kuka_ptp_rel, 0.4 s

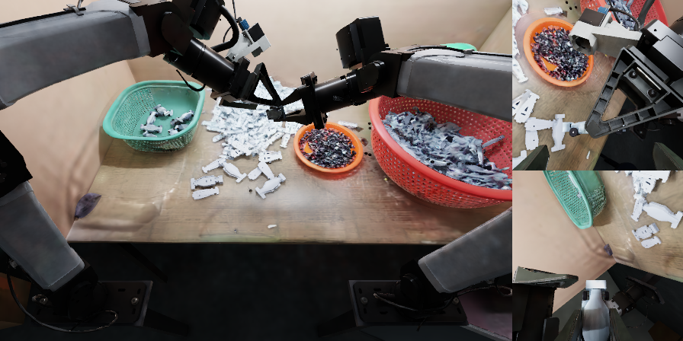R joints 20 90 69 -28 -53 75, 317 -57 216, 11 88 -46, -51 -35 -79, 24. L joints -33 104 96 -47 41 -7, 316 -26 243, 1 -79 -61, -65 -47 60, 86. Camera -84 -11 549, 60 0 -80, 0 -100 0

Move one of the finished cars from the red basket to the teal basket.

R: GRIP(17.8)
L: PTP_REL {A1 -1.64, A2 0.26, A3 -5.23, A4 7.20, A5 0.16, A6 -1.57}
